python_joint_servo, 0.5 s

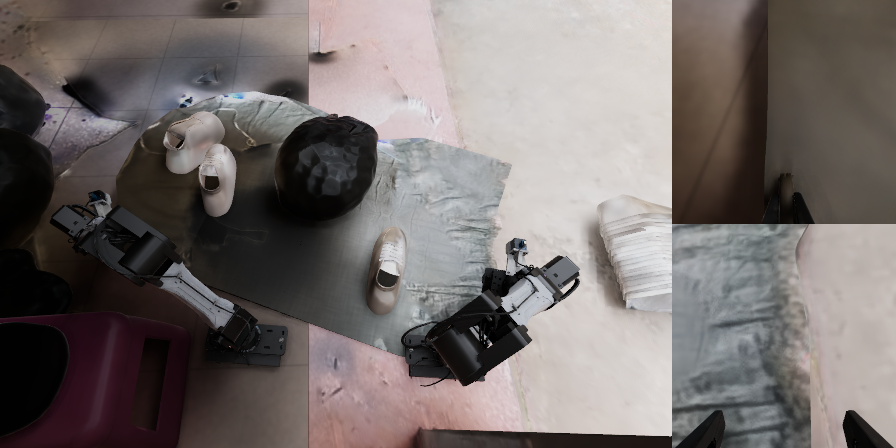R joints -54 63 30 -37 -21 -43, 180 -392 97, 49 -6 -87, -12 -99 0, 75. L joints 65 117 74 -15 26 32, 272 650 71, 60 24 -76, 41 -91 3, 9. Camera -180 33 978, 49 1 -87, 7 -100 2
right.servo_j([-0.936, 1.093, 0.530, -0.647, -0.364, -0.758])
right.gripper.move(0.075)
left.servo_j([1.129, 2.042, 1.285, -0.260, 0.453, 0.564])
left.gripper.move(0.009)

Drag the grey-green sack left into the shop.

right.servo_j([-0.907, 1.217, 0.455, -0.440, -0.355, -0.726])
left.servo_j([1.149, 2.038, 1.314, -0.217, 0.415, 0.564])
left.gripper.move(0.000)
